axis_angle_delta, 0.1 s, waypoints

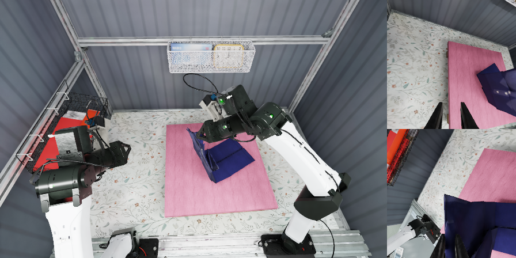R 278 37 367, 27 67 -69, 50 -71 -49, 12. L 227 280 373, 74 -25 -63, 1 -93 37, 22. Camera -111 73 882, 63 -2 -78, -3 -100 0

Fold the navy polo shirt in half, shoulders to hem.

right position: 1.7 -5.4 -1.1; rotation: -0.70 0.71 -0.07 0.4; gripper: 0.0
left position: 0.0 0.0 0.0; rotation: -0.80 0.45 -0.40 0.5; gripper: 2.3
